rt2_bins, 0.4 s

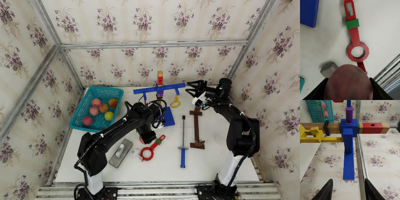R 490 -195 279, 37 93 0, 0 0 100, 50. L 247 53 154, 1 -2 -100, -86 -51 0, 63. Camera -113 27 923, 63 0 -78, -2 -100 -1

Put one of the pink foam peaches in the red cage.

0 128 128 128 128 128 128 119 99 139 98 139 138 119 103
